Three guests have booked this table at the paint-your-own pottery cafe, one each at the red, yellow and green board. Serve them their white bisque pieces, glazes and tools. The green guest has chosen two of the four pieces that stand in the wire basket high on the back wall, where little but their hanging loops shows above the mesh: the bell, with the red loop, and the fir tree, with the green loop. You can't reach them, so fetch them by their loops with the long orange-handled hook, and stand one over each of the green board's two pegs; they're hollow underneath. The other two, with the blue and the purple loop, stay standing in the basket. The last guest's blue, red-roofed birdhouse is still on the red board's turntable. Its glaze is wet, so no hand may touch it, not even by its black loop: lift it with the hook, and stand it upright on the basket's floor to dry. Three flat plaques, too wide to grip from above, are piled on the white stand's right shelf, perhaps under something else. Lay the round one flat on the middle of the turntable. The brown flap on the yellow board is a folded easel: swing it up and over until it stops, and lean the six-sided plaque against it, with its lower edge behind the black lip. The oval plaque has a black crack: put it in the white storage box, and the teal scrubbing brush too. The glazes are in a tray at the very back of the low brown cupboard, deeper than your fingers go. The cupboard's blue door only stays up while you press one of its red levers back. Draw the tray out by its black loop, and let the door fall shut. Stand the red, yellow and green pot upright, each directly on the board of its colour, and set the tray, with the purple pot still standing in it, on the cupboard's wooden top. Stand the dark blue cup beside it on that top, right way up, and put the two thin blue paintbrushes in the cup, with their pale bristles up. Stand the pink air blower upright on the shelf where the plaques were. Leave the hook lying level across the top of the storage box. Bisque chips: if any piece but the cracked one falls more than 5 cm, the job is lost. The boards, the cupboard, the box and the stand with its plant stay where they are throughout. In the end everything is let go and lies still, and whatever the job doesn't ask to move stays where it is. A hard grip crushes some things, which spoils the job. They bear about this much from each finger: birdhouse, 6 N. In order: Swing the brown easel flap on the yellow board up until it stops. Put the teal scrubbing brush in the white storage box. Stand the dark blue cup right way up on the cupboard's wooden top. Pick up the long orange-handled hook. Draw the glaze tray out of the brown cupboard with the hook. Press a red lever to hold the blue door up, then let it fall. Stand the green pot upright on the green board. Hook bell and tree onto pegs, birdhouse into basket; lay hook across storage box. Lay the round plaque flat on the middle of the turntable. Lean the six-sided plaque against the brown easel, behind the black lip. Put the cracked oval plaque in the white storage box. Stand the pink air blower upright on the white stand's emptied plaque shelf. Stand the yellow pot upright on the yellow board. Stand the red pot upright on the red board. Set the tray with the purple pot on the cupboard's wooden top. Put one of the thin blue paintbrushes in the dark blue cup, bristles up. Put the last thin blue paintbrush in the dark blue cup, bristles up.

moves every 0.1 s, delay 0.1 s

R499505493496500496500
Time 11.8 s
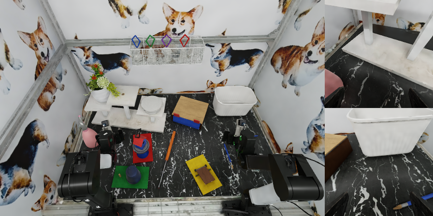C549 R595701379513540591599502486092 L421699379478540589597498525092

R497509487492499491500
R490508476490497485500
R483503468489494480500
R479500463489492477494
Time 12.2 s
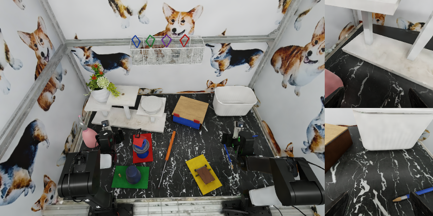C549 R592702375513545588599494489092 L421699379478540589597498525092

R480501461488491475494
R483504459487491474490
R486507458486492473493
R488505458487492472490
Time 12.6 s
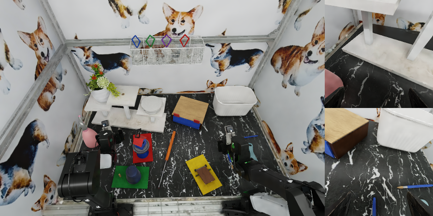C549 R582699365510547587596473503082 L421699379478540589597498525092

R489503459488492472493
R492501460489491473490
R493498462491491473493
R494493464493491474490
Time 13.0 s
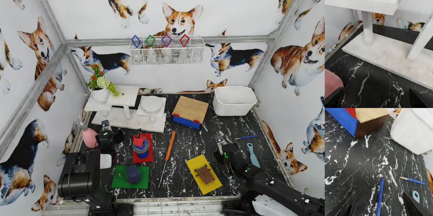C549 R574700351509554583583450523068 L421699379478540589597498525092

R495491465494491475493
R498491466495491476490
R500491467495491477494
R501491467496490477492
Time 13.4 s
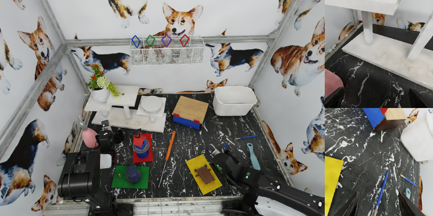C549 R568698339507558581564435541055 L421699379478540589597498525092

R501491469497490477495
R502492470498489477500
R503492472498489478500
R503492473499489479500
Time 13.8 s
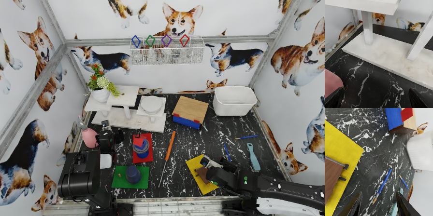C549 R564697330504561579544427553051 L421699379478540589597498525092

R502491474500488480500
R500494474500488481500
R499497474500487481500
R497501477501487481500
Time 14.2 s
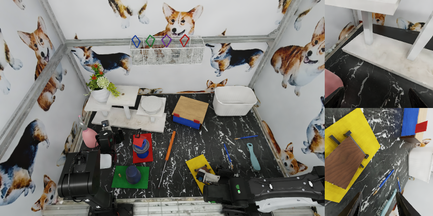C549 R560698319502563578514423562051 L421699379478540589597498525092

R495502480502488483500
R497501486502492487500
R497502490502494490500
R497502493502495492500
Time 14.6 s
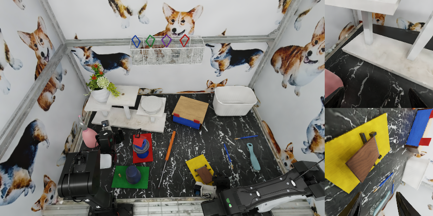C549 R558701314501562578495422562051 L421699379478540589597498525092

R497503494502495492500
R496502495502495494500
R497502496502495495500
R497502497503495494500
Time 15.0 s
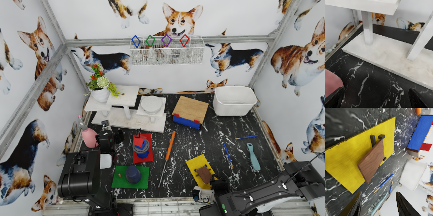C549 R556703312502562579487422561051 L421699379478540589597498525092

R499503497503496493500
R500503498503496493500
R501501500503497494500
R503500501503497494500
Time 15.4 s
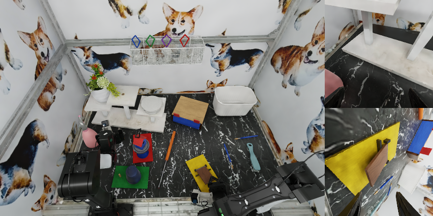C549 R555705311501561579482422560051 L421699379478540589597498525092

R504499501503498494500
R505497501503498494500
R505496502503498495500
R505496502502498495500
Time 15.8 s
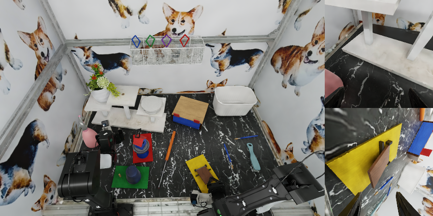C549 R555706310501561580481422560051 L421699379478540589597498525092

R505496502502498495500
R505496502502498495500
R505496502502499496500
R504496502502499496500
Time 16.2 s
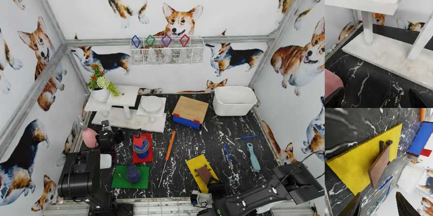C549 R555706310502560580479422559051 L421699379478540589597498525092

R503496502502499497500
R501497501
R500498501
R499498501
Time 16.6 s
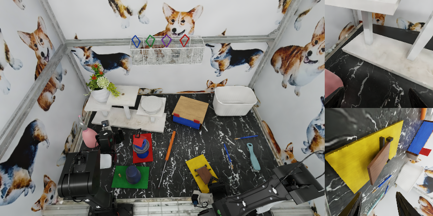C549 R556705311503560580476422559051 L421699379478540589597498525092

R498499501
hold
hold
hold
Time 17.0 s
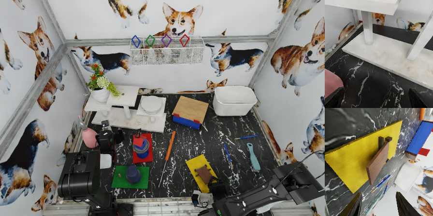C549 R556705311503559581476422558051 L421699379478540589597498525092

R493504505500500502500
R487507510501499503500
R486511514501499504500
R487514515501499503500
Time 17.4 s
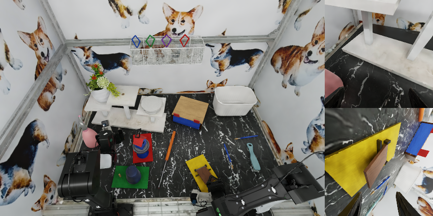C549 R554706313502559581477421557051 L421699379478540589597498525092

R490516516
R490516515
R495509514500499500500
R499502512500499498500
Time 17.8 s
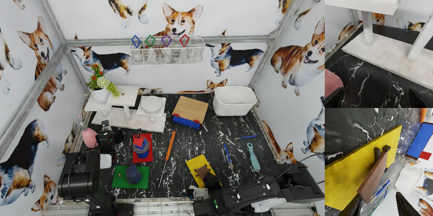C549 R553709318503558581477421557051 L421699379478540589597498525092

R499494509
R497488506
R495481506
R493477508500498501500
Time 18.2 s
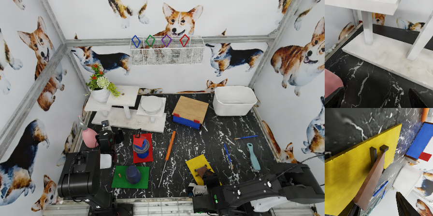C549 R553708320504558581474422557051 L421699379478540589597498525092

R487472514500498503500
R482470519499497504500
R480472524500497504500
R480478524500497505500
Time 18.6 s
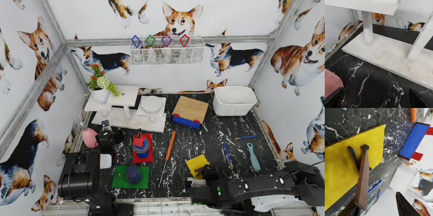C549 R550700325503558581476422557051 L421699379478540589597498525092

R481484520499497505500
R482490518499498504500
R481492515499498505500
R483495514499498506500
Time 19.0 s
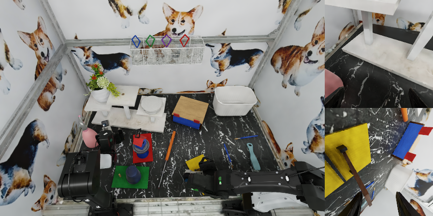C549 R548696332504558582475422557051 L421699379478540589597498525092

R484498510498498505500
R486499509498499506500
R486499509498499506500
R486499510499499506500
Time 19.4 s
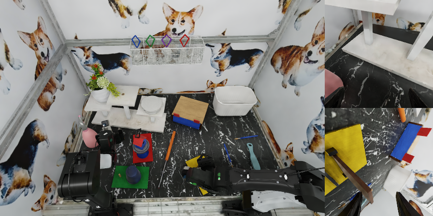C549 R547696335505558581474422557051 L421699379478540589597498525092

R486499509499499506500
R486499507499499506500
R487499506499499506500
R488499505499499506500
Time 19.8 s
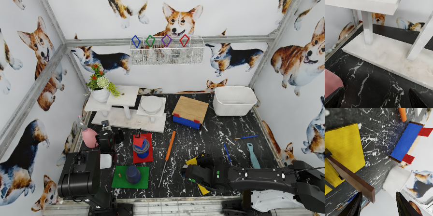C549 R547696337506558581473422557051 L421699379478540589597498525092

R488499504499500507500
R489498503499500507500
R489498502499500507500
R489498502499500507500
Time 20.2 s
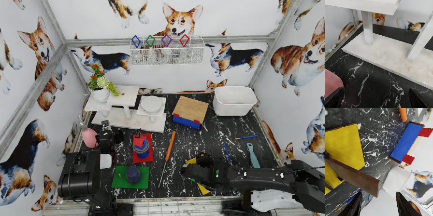C549 R547696337506558581472423557051 L421699379478540589597498525092

R489498502499500507500
R491498502499500506500
R494499501499500505500
R496500500
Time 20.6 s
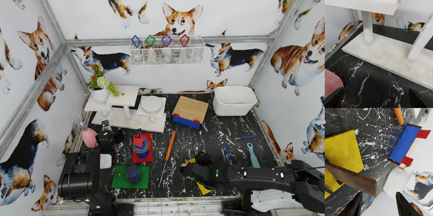C549 R544696338503559581476422558051 L421699379478540589597498525092

R498500500
hold
hold
hold
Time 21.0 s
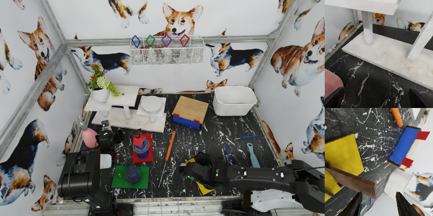C549 R544696338502559581477422558051 L421699379478540589597498525092

hold
R504495494501501499500
R507491487501502498500
R508486482
R508482480
R508482479501502499500
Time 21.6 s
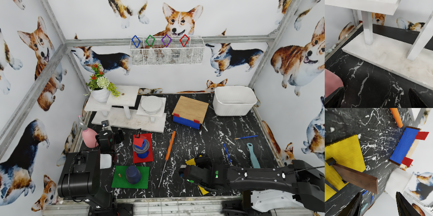C549 R543693334502560580478422559051 L421699379478540589597498525092

R508483478500502500500
R513486483497507504500
R519488489495512507500
R526491496493516510500
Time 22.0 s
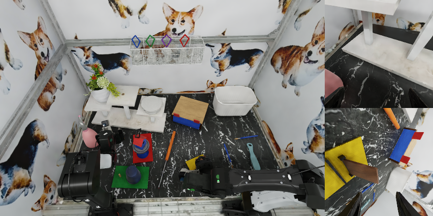C549 R543689329501561579482422561051 L421699379478540589597498525092

R529494500491518512500
R534498504491519512500
R535502505491519511500
R534504507491518511500
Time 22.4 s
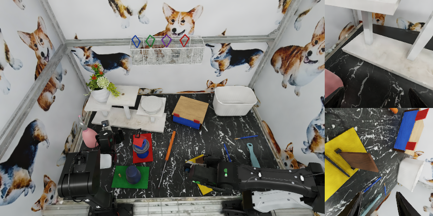C549 R550687330507567574506426567051 L421699379478540589597498525092

R534507508491518511500
R536509509491517510500
R536512508491517510500
R535513509491516510500
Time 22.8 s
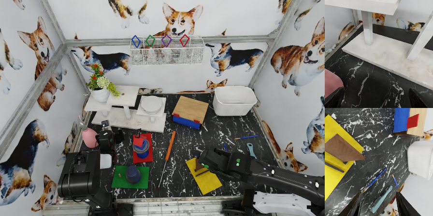C549 R561686335513573567533433567051 L421699379478540589597498525092

R533513509491515510500
R533513509492515510500
R532513509492514511500
R532515509492514511500
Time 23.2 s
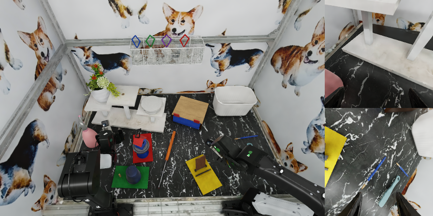C549 R574687339519579558557443560051 L421699379478540589597498525092

R531515510492514511500
R530515510493513512500
R530514512494513513500
R530513512495513514500
